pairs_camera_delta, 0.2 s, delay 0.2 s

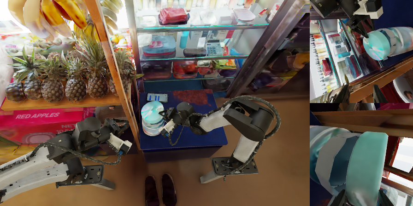R 43 71 894, -72 -9 68, -47 -66 -59, 44. L -129 95 694, 66 -23 71, -38 72 58, 33. Camera 1463, -1 -53 -85

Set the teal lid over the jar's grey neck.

R: position x=+6 y=+9 z=+11 rotation rx=+0.0 ry=-0.5 rz=-0.1 grip=-4 | L: position x=+0 y=+0 z=+0 grip=+1
